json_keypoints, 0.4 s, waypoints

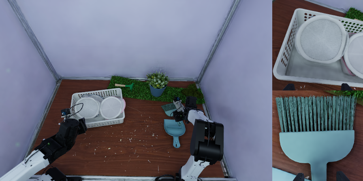R 398 -345 38, 47 12 -87, 30 -95 3, 44. L 272 241 173, 85 11 -52, 23 -95 18, 59. Camera -107 -77 907, 63 1 -77, 2 -100 0
{"right": {"points": [340.6, -359.7, 142.3, 388.0, -314.9, 36.7, 407.0, -375.7, 38.7]}, "left": {"points": [170.6, 228.6, 235.4, 281.4, 203.4, 180.1, 262.9, 279.3, 165.5]}}

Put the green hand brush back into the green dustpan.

{"right": {"points": [341.0, -362.8, 129.6, 387.3, -314.7, 24.9, 406.4, -376.0, 24.8]}, "left": {"points": [170.6, 228.1, 235.3, 281.5, 203.7, 180.0, 262.8, 279.0, 165.7]}}
